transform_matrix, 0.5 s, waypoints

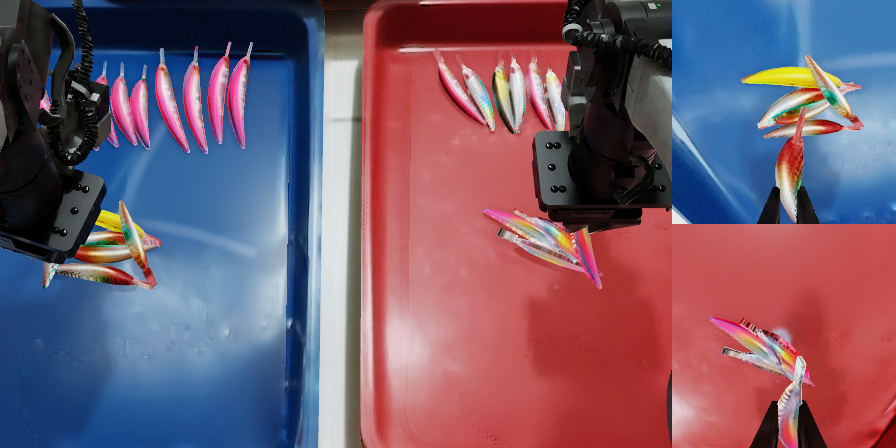R 423 -207 71, 1 0 -100, 0 -100 0, 13. L 396 228 80, 1 0 -100, -33 -94 -1, 12. Camera 10 3 859, 46 -1 -89, -1 -100 0
right matrix: 1.000 0.003 0.010 0.423 0.003 -1.000 0.003 -0.207 0.010 -0.003 -1.000 0.071; gripper: 0.013
left matrix: 0.945 -0.328 0.007 0.396 -0.328 -0.945 0.004 0.228 0.006 -0.006 -1.000 0.080; gripper: 0.012

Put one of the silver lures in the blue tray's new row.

right matrix: 0.998 0.039 0.056 0.334 0.039 -0.999 0.015 -0.161 0.056 -0.013 -0.998 0.056; gripper: 0.007
left matrix: 0.998 -0.017 0.064 0.306 -0.017 -1.000 0.007 0.269 0.064 -0.008 -0.998 0.065; gripper: 0.006
